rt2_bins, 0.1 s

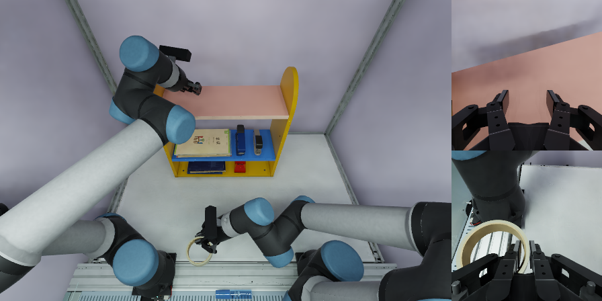R 87 129 150, -4 67 -74, 100 6 0, 12. L 498 164 482, 63 -23 -74, -34 -94 0, 50. Camera -133 32 898, 64 1 -77, 0 -100 -1

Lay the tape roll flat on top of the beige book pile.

0 130 128 129 128 128 127 255 128 128 128 128 128 128 104
